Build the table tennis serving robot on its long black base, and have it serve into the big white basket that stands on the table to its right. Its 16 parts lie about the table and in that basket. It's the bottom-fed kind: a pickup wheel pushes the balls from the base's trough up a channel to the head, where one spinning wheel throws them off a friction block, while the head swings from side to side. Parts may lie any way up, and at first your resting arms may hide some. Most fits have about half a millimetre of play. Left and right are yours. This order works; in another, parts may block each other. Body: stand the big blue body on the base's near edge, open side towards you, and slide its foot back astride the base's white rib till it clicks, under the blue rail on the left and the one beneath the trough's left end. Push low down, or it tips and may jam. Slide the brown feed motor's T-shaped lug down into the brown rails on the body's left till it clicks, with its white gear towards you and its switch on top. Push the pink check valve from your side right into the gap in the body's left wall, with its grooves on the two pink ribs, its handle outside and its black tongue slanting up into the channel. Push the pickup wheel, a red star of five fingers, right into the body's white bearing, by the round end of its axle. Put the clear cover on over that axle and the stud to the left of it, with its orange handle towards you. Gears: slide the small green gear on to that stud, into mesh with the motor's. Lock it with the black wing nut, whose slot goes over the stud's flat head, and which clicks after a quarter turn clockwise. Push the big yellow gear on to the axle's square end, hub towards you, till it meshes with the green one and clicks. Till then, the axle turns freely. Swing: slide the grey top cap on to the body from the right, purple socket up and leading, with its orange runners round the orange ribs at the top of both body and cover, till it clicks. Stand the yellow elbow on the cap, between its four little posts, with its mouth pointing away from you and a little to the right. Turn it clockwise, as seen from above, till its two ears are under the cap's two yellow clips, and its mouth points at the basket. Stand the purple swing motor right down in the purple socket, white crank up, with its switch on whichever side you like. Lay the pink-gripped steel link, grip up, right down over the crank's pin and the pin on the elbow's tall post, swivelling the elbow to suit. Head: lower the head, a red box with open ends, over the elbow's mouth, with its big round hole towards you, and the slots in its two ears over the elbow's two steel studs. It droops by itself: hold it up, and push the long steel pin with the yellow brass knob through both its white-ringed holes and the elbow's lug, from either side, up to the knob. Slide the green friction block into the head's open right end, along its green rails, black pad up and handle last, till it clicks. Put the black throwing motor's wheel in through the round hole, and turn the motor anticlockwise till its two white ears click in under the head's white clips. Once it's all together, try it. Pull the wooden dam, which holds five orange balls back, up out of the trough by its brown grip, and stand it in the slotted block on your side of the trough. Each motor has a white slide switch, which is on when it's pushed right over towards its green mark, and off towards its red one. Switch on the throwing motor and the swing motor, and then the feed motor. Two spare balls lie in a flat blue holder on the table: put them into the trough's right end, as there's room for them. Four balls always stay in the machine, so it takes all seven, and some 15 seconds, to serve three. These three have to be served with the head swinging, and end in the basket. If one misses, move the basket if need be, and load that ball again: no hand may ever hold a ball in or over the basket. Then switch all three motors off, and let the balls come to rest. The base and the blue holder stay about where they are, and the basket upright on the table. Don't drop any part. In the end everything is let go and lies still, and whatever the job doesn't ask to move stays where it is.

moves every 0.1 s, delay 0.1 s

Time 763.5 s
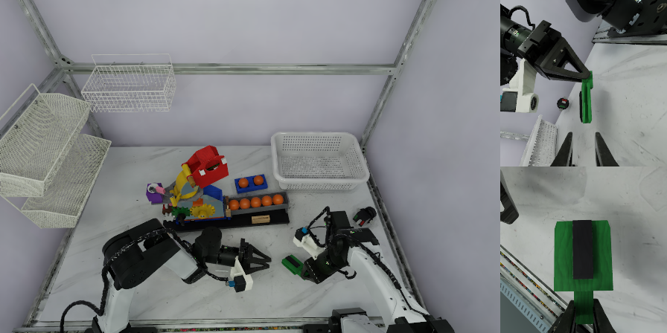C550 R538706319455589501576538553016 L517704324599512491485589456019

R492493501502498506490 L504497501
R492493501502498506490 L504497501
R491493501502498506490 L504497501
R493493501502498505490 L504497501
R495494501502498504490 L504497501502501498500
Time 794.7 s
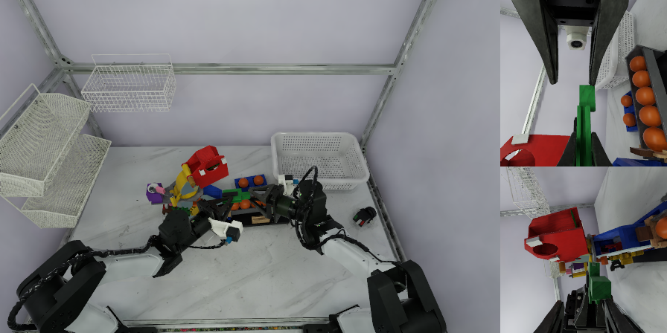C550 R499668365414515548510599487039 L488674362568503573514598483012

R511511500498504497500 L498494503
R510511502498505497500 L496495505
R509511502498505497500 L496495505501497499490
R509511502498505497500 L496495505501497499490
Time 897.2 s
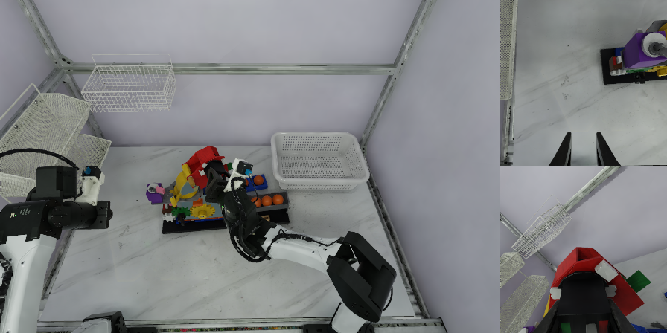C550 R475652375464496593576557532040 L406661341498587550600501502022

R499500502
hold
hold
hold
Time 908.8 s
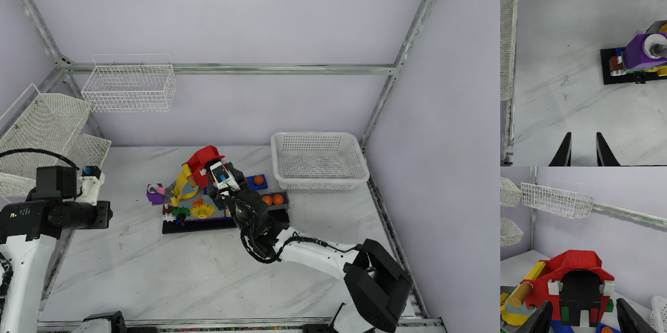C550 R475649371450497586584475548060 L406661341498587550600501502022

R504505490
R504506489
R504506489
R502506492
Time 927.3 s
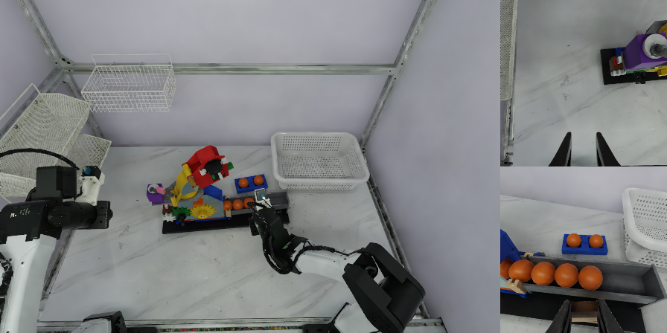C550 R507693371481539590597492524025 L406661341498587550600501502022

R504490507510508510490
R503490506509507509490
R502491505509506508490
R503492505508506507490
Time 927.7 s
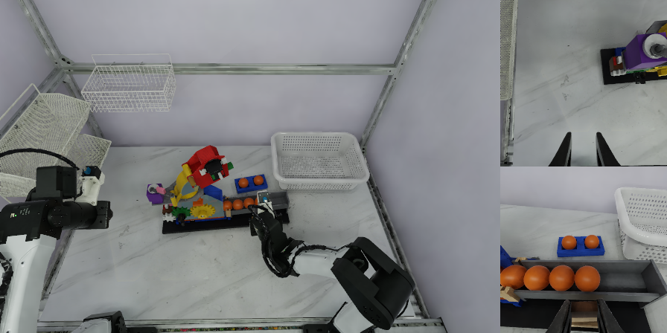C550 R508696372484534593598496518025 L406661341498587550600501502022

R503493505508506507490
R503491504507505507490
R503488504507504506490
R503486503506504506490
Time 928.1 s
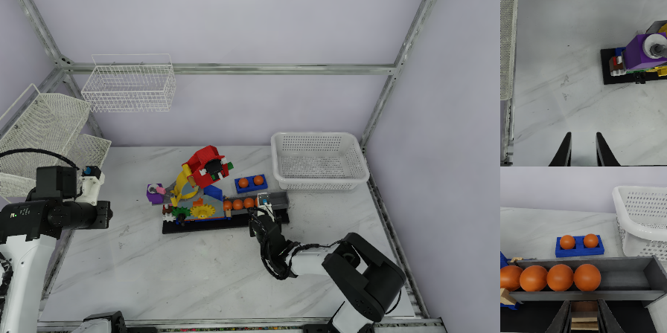C550 R508698372486532594599497516025 L406661341498587550600501502022

R503486503506503505490
R503487503505503505490
R503487503505503504490
R503488503505503504490
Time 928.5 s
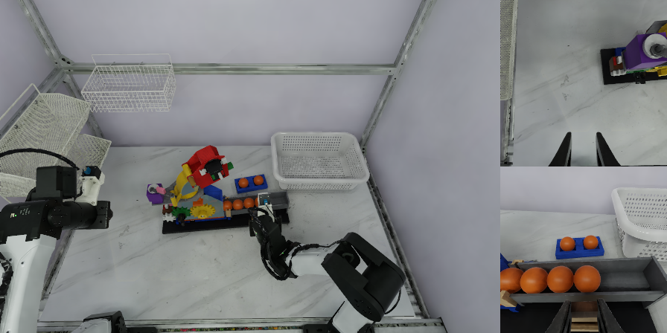C550 R508697372486531594599498516025 L406661341498587550600501502022

R503488503505503504490
R503488503505503504490
R503488503505503504490
R503488503505503504490
R502490502504503504490
R502492501503502503490
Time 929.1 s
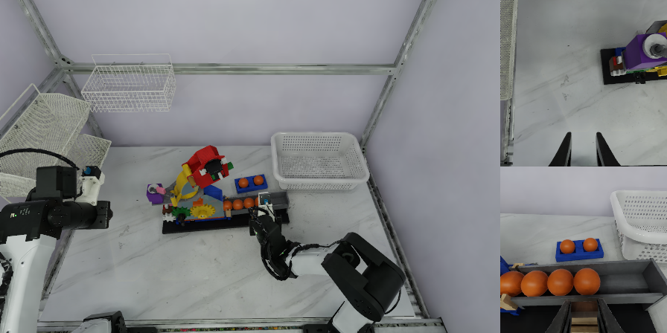C550 R508696372486529595599499515025 L406661341498587550600501502021

R502492501503502503490
R502492501503502503490
R502493501503502503490
R502493501503502503490
R502493501503502502490
R502493501503502502490
R502493501502502502490
R501493501502501502490
R501493501502501502490
R501493501502501502490
R502493501502501502490
R501493501502501502490
R501493501502501502490
R501493501502501502490
R501493501502501502490
R501493501502501502490
R501493501502501502490
R501493501502501502490
R501494501502501502490
R501494501
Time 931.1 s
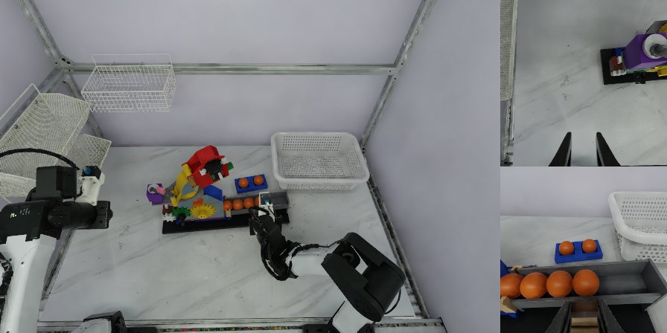C550 R508696373487529595599500514025 L406661341498587550600501502021

R501498501505501502490
R501501500508500501490
R500506500510500501490
R499510501511499499490
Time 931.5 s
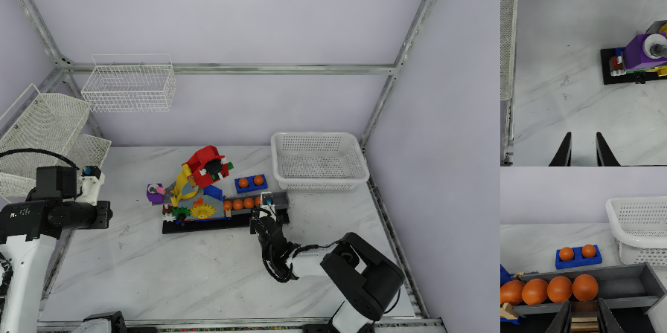C550 R509695373487523596599503512025 L406661341498587550600501502021

R497507501512499499490
R497502501514499500490
R497496501511499501490
R498495501508499500490
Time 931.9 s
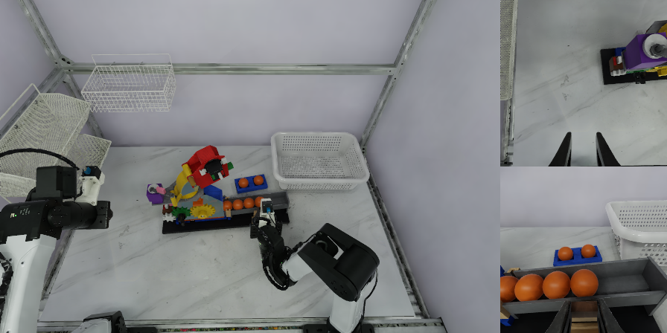C550 R509700372487514598599501513025 L406661341498587550600501502021

R498493501505499500490
R498497501
R499503500
R499505500500499497490
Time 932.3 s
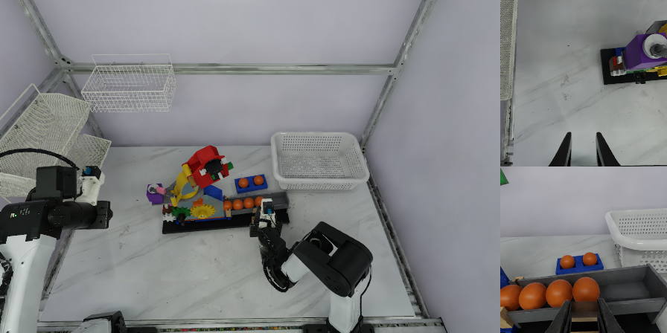C550 R509696373487508599599504513025 L406661341498587550600501502021

R499506500499499496490
R499507499499499496490
R499507499499499496490
R499507499499499496490
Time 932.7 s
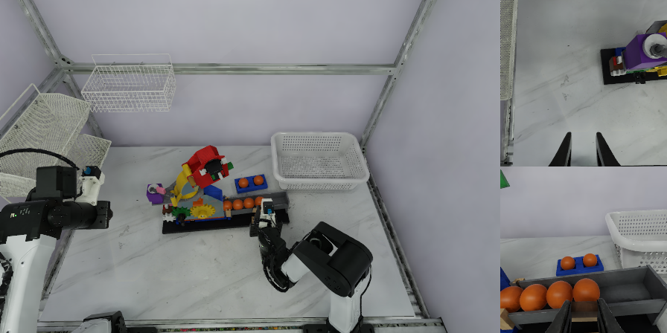C550 R509696373487508599599504513025 L406661341498587550600501502021

R499507499499499496490
R499507499499499496490
R499507499499499496490
R499508499498499496490
R499507499498499497490
R499504500
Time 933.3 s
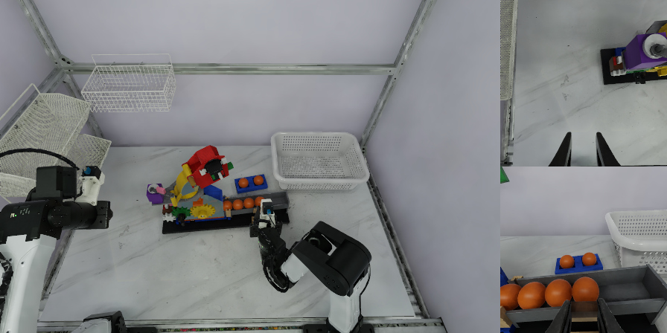C550 R509697373487508599599502513025 L406661341498587550600501502021

R499504500
R499504500
R499504500
R499504500
R499504500
R499504500
R499503500
R499503500
hold
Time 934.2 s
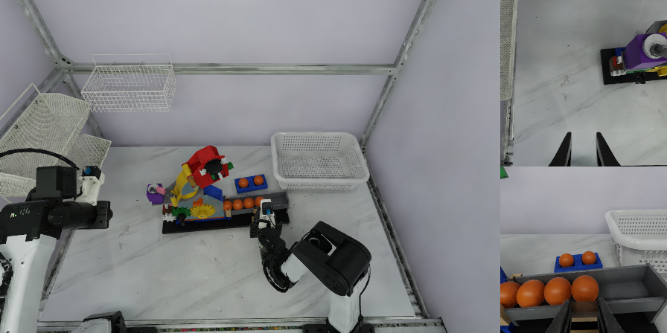C550 R509697373487509599599501513025 L406661341498587550600501502021

hold
hold
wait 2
R500497498499500500490
R501495495497501500490
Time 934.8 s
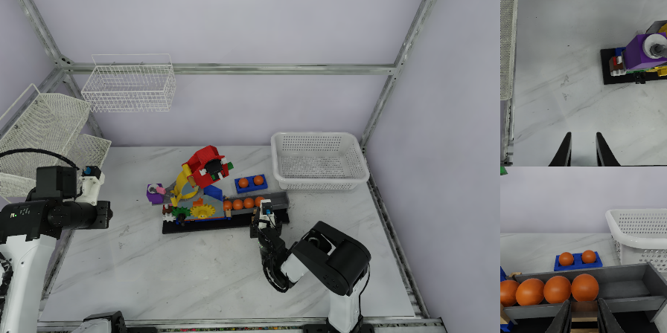C550 R509698373487510599599500513025 L406661341498587550600501502021

R501491493495501500490
R501486492495501501490
R503485492495502502490
R504490492494502501490
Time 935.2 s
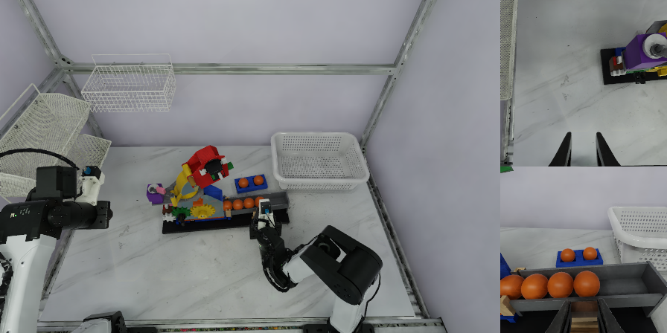C550 R508696370486515598599498515025 L406661341498587550600501502021

R504494494495502501490
R503495497497503502490
R502495499499503503490
R501493500500503503490
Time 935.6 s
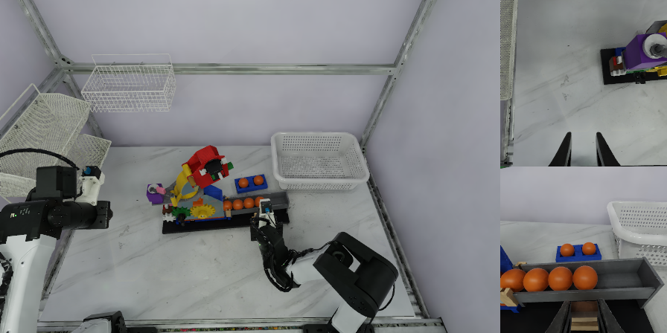C550 R509697369486521597599497515025 L406661341498587550600501502021

R501490502502502504490
R501488502502502504490
R501487502503502505490
R501487502503502505490
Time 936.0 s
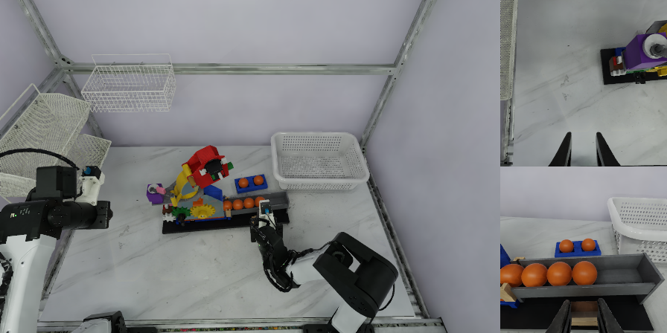C550 R509698368487522597599496515025 L406661341498587550600501502021

R500486503503502505490
R500486503503502505490
R500486503503502505490
R500486503503502505490
R501486503503502505490
R500487503503502505490
R501489502502502504490
R501492502502502503490
R501493502502502502490
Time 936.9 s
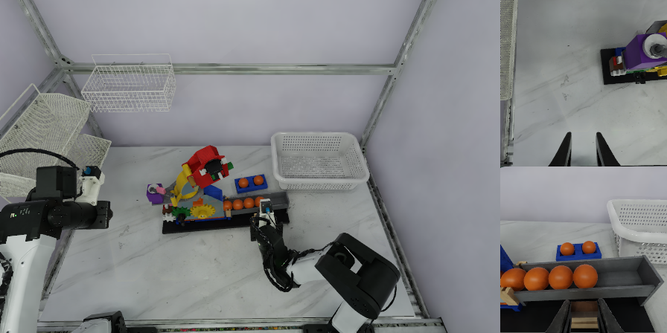C550 R509696369486521597599499514025 L406661341498587550600501502021

R501493502502502502490
R501493502502502502490
R500493502
R500493502
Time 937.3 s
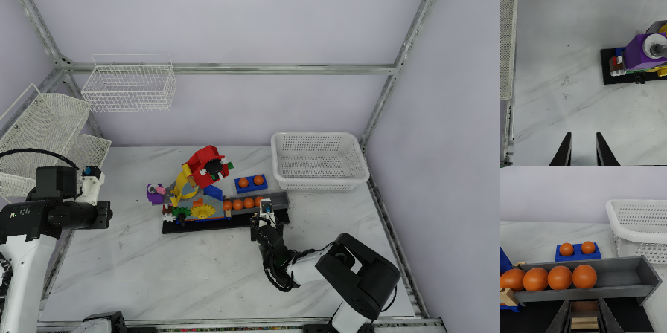C550 R509696369487521597599498513025 L406661341498587550600501502021

R500493502
R500494502
R500494501
R500494501
R500494501
R500494501
R500494501
R499494501
R499494501
R499495501
R499496501
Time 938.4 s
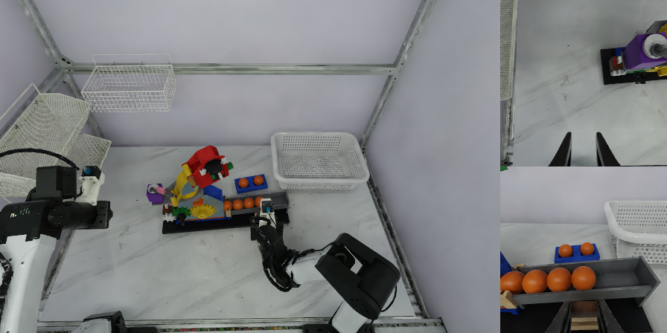C550 R509695369488520597599499512025 L406661341498587550600501502021

R499496501
R499496501
R499496501
R499496501
R499496501
R499497500
R500497500
R500497500
R500497500
R500497500
R500498500
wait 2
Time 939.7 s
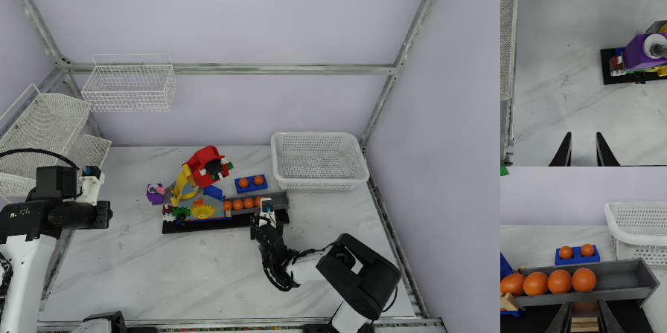C550 R509695369488520597599500512025 L406661341498587550600501502021

hold
R500498501497500500490
R500497502494500499490
R500498503491500498490
R500502503488499496490
R501511502485499494490
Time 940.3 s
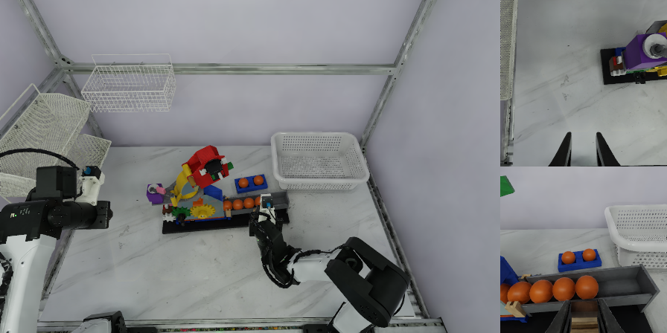C550 R508690370488520597599502512025 L406661341498587550600501502021

R503516501483499493490
R503516500483499493490
R504515499483499494490
R504514499483499494490
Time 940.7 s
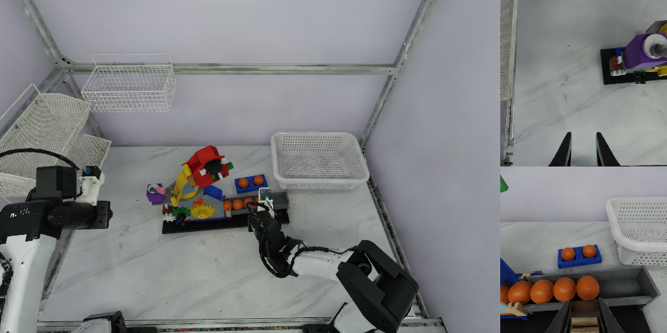C550 R508689372489532594599501512025 L406661341498587550600501502021

R504513499483499494490
R504514497486499495490
R504514495490499496490
R505515494492499496490
